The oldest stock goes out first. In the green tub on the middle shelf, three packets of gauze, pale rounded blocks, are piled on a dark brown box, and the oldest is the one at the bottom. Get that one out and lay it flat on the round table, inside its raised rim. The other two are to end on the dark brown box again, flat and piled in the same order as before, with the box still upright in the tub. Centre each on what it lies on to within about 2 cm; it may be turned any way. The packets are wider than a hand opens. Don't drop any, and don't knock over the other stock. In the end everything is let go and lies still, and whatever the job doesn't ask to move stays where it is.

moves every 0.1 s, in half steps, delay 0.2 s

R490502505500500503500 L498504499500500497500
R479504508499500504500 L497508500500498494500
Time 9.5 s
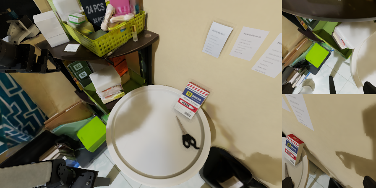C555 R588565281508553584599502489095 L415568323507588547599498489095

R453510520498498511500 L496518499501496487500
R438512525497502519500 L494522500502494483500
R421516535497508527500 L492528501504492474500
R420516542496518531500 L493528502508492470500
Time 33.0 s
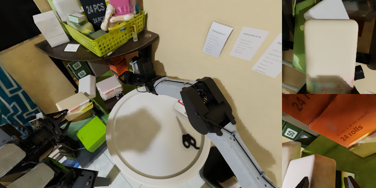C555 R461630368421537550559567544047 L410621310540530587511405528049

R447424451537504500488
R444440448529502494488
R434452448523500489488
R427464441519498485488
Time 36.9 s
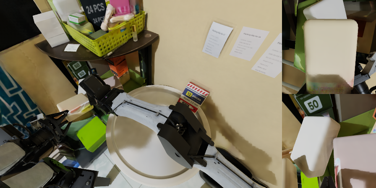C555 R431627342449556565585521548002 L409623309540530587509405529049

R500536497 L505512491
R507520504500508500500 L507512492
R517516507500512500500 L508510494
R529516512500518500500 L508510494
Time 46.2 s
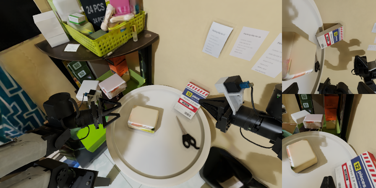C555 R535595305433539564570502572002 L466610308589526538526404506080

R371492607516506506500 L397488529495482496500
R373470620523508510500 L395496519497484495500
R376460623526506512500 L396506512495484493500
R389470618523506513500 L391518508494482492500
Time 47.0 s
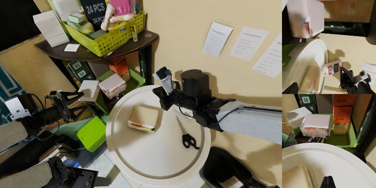C555 R499611333432543560567502574002 L424612321568527568518404520080

R410520594510492506500 L421534521507494492500
R415520585510492506500 L429542526509496492500
R421524577509492505500 L430546531511496494500
R427522571509490505500 L443546535512498495500
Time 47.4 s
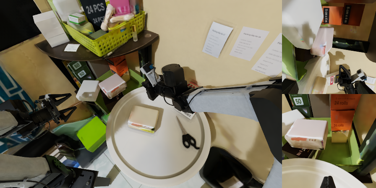C555 R487619349431541560566502575002 L408620326563526573514404523080

R428522567507490504500 L451544537515500498500
R432526562506490502500 L467538540515502498500
R433532558502488501500 L476538543515502495500
R438534549500488500500 L486534543512502492500
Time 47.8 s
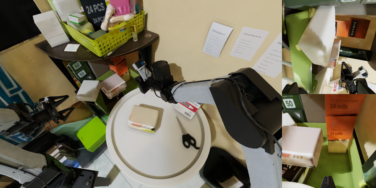C555 R478624362430538560565501576002 L399630331561524575513403521080

R443536543500488500500 L490532545512504492500
R456530528500490500500 L494522540512504492500
R464524516500490500500 L495512533511504494500
R473514503501492498500 L500502518508504494500
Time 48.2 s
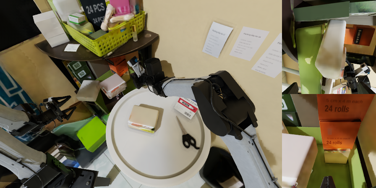C555 R472629372428538559564501577002 L396638337560521577511402518080

R477504499501492498500 L505494510507506495500
R481500497503494500500 L507494504505506494500
R481498497503494500500 L510498498501506493500
R481500494503494500500 L511502496499506492500
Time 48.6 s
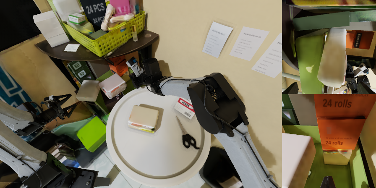C555 R471631373428539558563501578002 L395638340559519578512402515080

R483500495503494500500 L512504495499506492500
R483500495502494501500 L512504495499506492500
R487502494 L510504495498504493500
R491502495 L504500498
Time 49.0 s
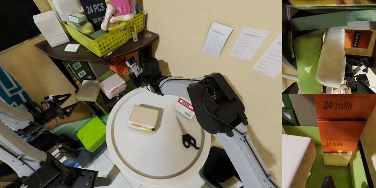C555 R469630373428538557562501578002 L396638340561517577510401514080

R495502496
hold
hold
hold
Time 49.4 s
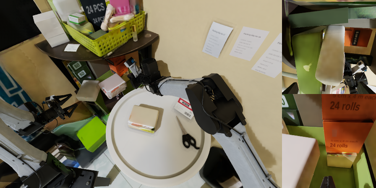C555 R468631372426538556561501579002 L396638340562516577509401513080

L509502505
L515502513
L529502525503500500500
L536504532506498500500
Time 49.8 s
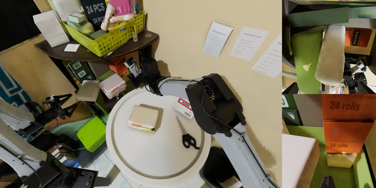C555 R468631372426538556561501579002 L397638341563516576507401514080

L530504532504494501500
L518496531506490502500
L499484526508488507494
L491484516508488507494
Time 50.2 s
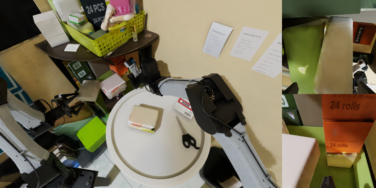C555 R468631372426538556561501579002 L405640344567514573504401514080

L488486508505490507488
L490488505503490505488
L492484503503492505488
L493478502503492505488
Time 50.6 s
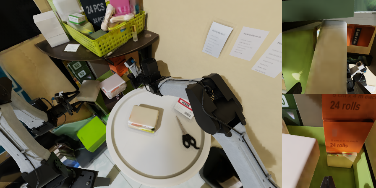C555 R468631372426538556561501579002 L405638346566512574504401513065

L492466503506492505488
L492456503507492504488
L490454505510492504488
L493454505510492504488
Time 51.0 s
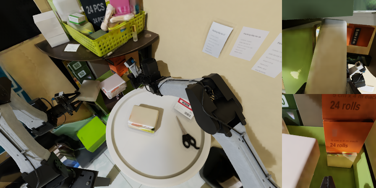C555 R468631372426538556561501579002 L405637345565512575503401514048

L497460503512494505488
L503464503512494508488
L506468502512494511488
L510470501512494511494
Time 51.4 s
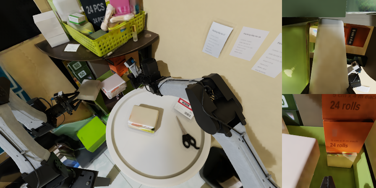C555 R468631372426538556561501579002 L406635345565511575500401514040

L499462502512494511494
L489454504514494512494
L487436502514494512504
L491424498511494509500
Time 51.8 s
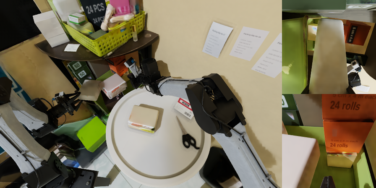C555 R468631372426538556561501579002 L408633344565511575500401514040

L498422493509494508500
L501426490506496505500
L523444483503494503500
L545460476
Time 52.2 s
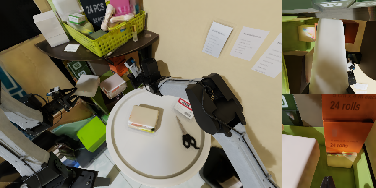C555 R468631372426538556561501579002 L408622344565509576503400509040

L559474475500494503500
L560474483505494507500
L528472498511490509500
L503472505513488509500
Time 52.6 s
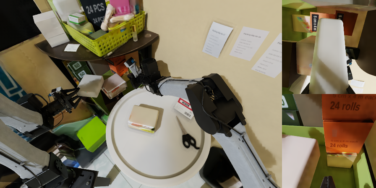C555 R468631372426538556561501579002 L418620339567511573501401515041

L486474509513488509500
L485476508513488509500
L486478507513490509500
L486478507513490509500
